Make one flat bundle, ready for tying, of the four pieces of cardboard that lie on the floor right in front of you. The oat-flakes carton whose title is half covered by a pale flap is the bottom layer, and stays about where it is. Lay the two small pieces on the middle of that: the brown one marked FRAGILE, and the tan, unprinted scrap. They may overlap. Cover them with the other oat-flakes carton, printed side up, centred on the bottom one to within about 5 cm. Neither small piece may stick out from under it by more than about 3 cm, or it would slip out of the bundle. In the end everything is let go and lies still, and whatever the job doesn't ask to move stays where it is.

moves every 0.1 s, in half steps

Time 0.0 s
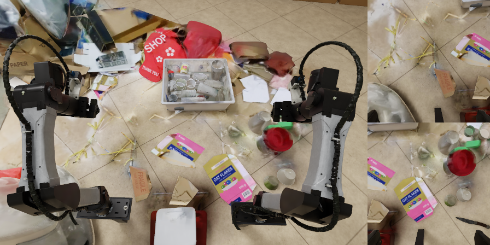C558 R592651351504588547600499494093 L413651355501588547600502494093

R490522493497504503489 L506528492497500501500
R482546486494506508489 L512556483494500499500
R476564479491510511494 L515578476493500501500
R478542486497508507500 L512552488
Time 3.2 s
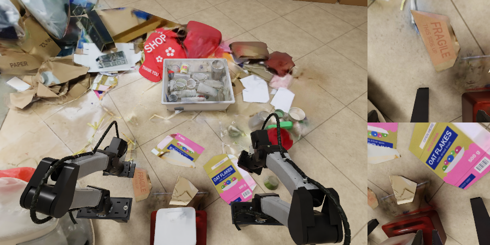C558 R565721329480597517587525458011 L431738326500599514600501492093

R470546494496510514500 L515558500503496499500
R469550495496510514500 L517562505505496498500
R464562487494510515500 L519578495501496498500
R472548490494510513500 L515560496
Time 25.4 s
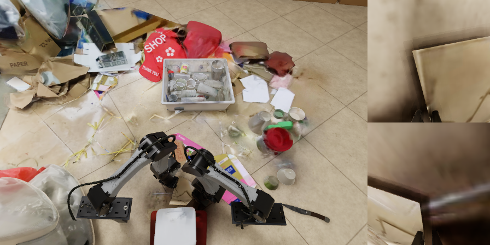C558 R516803313459591506570535438011 L489803328535593487582463456011

R501508498 L498508499
R503508497 L498506499
R506508496 L498506499
R508508497 L498506499
R506508496 L498506499
R506508496 L498506499
R506508496 L498506499
R508508497 L498506499
R508508497 L498506499
R506508496 L498506499
R506508496 L498506499
R506508496 L498506499
R506508496 L498506499
R501504498493498491505 L501504498502500505500
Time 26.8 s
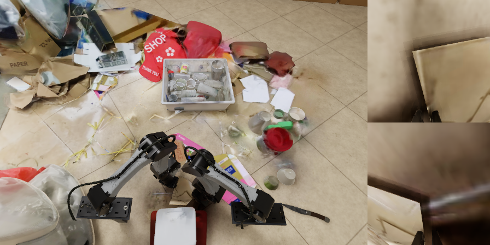C558 R516803313459591506570536438011 L489803328535593487582463456011

R497500503489496484505 L501500498503500508500
R491498507489496484500 L503500497503500508500
R489500504492496488500 L504500495504500506500
R485500504494496493500 L507500494
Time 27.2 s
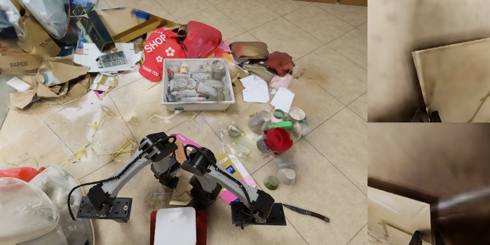C558 R515803314463593503572530437015 L490803328534593489583465457011

R484498506 L507498494
R483496510 L507498494
R477496512502496501500 L507498494500502500500
R475496513 L508498492
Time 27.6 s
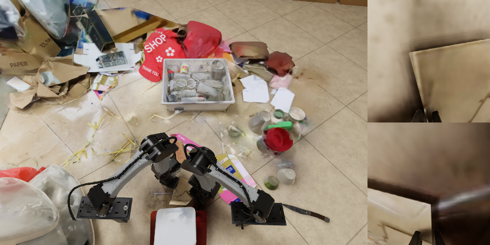C558 R515803314466594501572527436015 L490803328533594489583465457011

R471496516502498505500 L509498493
R467496521504498506500 L511496494499504497500
R465496522506498507500 L514496493
R470496520506498507500 L514496493
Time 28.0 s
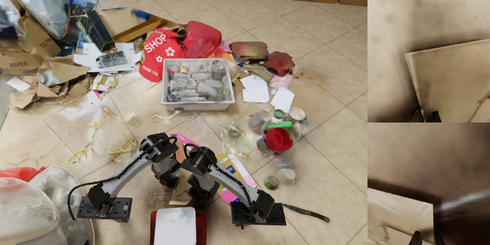C558 R514803315466594501572527436015 L490803328533594489584465457011

R471496518506498507500 L512496492
R471496518506498507500 L512496492
R471496518506498507500 L512496492
R471496518506498507500 L514496493
R470496520506498507500 L512496492
R471496518506498507500 L512496492
R471496518506498507500 L514496493
R471496518506498507500 L512496492
R471496518506498507500 L514496493
R471496518506498507500 L512496492
R471496518506498507500 L514496493
R471496518506498507500 L512496492
R460494526509498510500 L524494489498506495500
R449490532510498513500 L535492485495508491500
R442488538513498516500 L540490482496508489500
R433484543514498519500 L545488482495510487500
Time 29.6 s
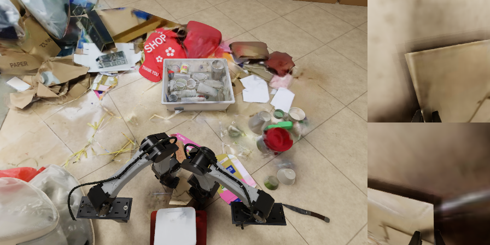C558 R514803315466594501572527436015 L490803328533594489584466458011

R433482545513498521500 L547484483496510485500
R430478546515498522500 L547482481496510485500
R431474544515498522500 L547478481496510483500
R431470544515498520500 L547476481496510483500
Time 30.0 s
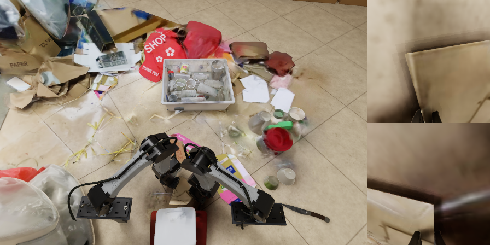C558 R514803315466594501572527436015 L490803328532594489584467458011

R431466544516498522500 L545470482495510482500
R433462545518498523500 L545466480493512480500
R433456543518498525500 L544462480492512477500
R434450541519500526500 L543456481491510476500
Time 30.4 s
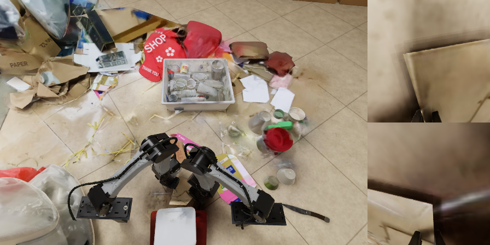C558 R514803315466594501572527436015 L490803327532594489584466458011

R439444541521500527500 L543450486491510476500
R438438543520500528500 L544444495491510475500
R437432545520500528500 L541438505494510473500
R436430548520500528500 L540434513494508473500
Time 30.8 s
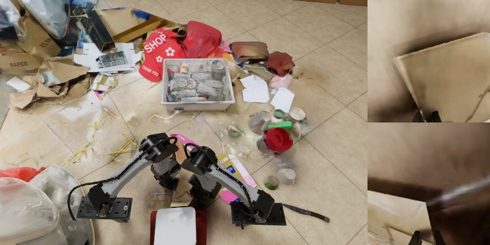C558 R515800314464593502572529437015 L490801325534593485583463457011

R438432558519500528500 L535436524495508476500
R439434565519500526500 L531438533496506479500
R440442579518498525500 L529446543496506479500
R441448586518498525500 L530452548495508481500
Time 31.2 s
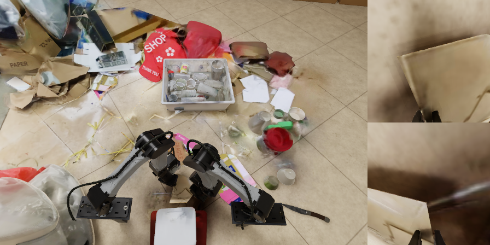C558 R514797319462592506570533436015 L489798330537592485582460459011

R442454595516496524500 L528458556493510480500
R440456598516494522500 L529460560493510480500
R440454605515492522500 L525462563493510480500
R440452609515490522500 L521464563491510481500
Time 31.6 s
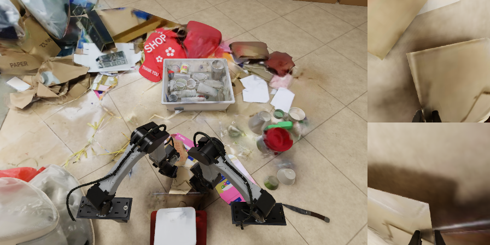C558 R513797330460591508568535435015 L490796343540591487581458459011

R440452614515490522500 L516468564490512483500
R441450616515490522500 L511472559487512484500
R442450619514488519500 L506478553485512485500
R443448621514488517500 L499486543482512490500
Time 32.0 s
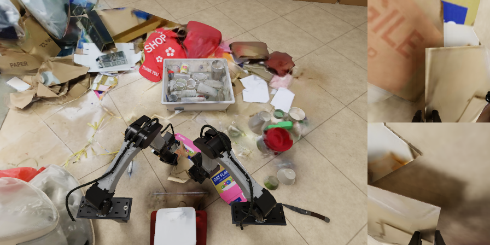C558 R511797343459591510566537435015 L490794360544589490579456457011

R447448593513488516500 L498490510480512491500
R449446593513488516500 L501490509480512491500
R450448600511488516500 L499490513479510493500
R449448589513490516500 L502490505482508492500
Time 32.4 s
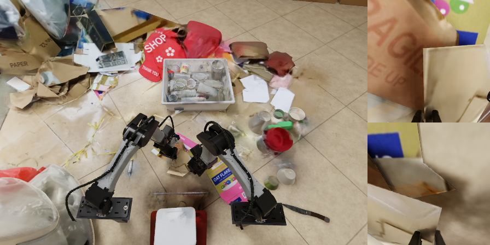C558 R510797353459591508568536436015 L489795370543589488579456457011

R448446602514492517500 L502486516482508490500
R449450602514490517500 L505486519482510492500
R450452611513490516500 L506490531482510490500
R448454617514490519500 L504488532480508491500
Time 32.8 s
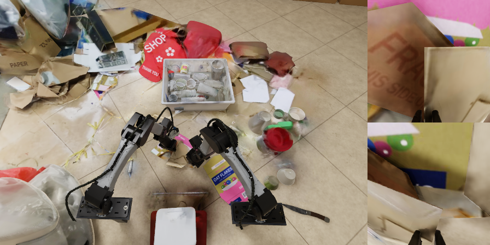C558 R508795366459591509567536436016 L488794383544589490579457456011

R451458609514490519500 L505488519480508491500
R454462596512490518500 L508490508477510492500
R455464585511488516500 L509492495475510492500
R455462579511488516500 L508492491475510493500
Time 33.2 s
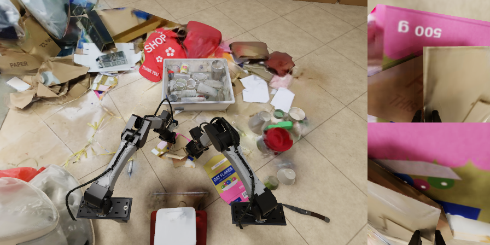C558 R508795378459591509567537436016 L487794395544590492579457455011

R455462570511490516500 L508492482473508493500
R457460564512490518500 L510490476475508492500
R460470548511490516500 L510494463475508492500
R464478537511490516500 L511500455475508492500
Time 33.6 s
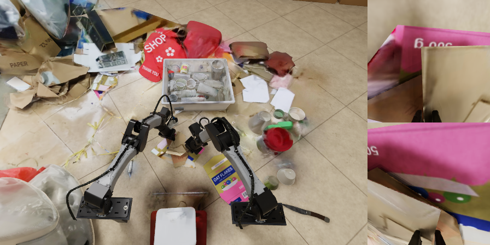C558 R507795383459591508568536436016 L486795400543590490579457455011

R468486528511492516500 L507508453477506492500
R474492526512494514500 L506510457479506493500
R482494523510494511500 L500506465483504495500
R488496519509496510500 L494498478487502494500
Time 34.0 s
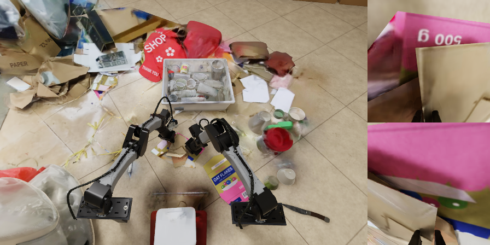C558 R507797382459591507568536436016 L485799398542590487579457456011

R499494513506496507500 L483490488490500498500
R507496503504496506500 L475486502494500498500
R516490498504496506500 L471482507494502498500
R524486491502498505500 L466478514
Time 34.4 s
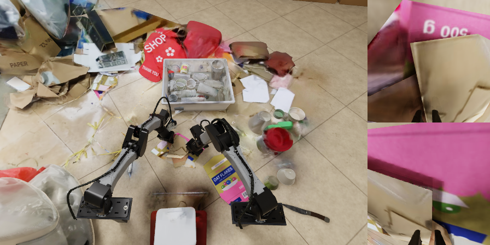C558 R510799380459591507568536436016 L483799397541590486579457457011

R521456492502498505500 L468454514
R508420506506496507500 L471432507493502497500
R489410526511494509500 L481440498493502497500
R477416544515494511500 L493440506
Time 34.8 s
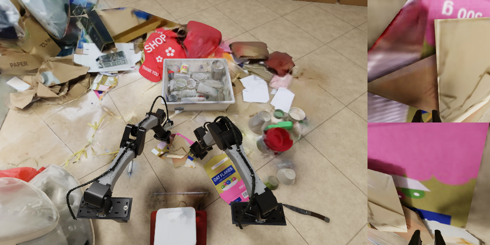C558 R514796376461592505568533435016 L477798394539590479580455460011

R477440538512496512500 L505438524505502493500
R485462520508496508500 L513438547515502491500
R487470514506496507500 L511444540512502492500
R488468517506496507500 L509446534509502493500
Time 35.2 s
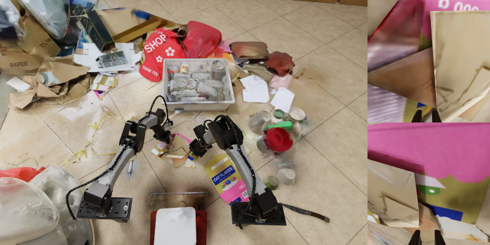C558 R513794378459591507569535436016 L478796395540590481580456459011

R488468519506496507500 L508450532508502492500
R490472518506498507500 L506464522505500493500
R493482512 L501482507
R497496501 L499496497
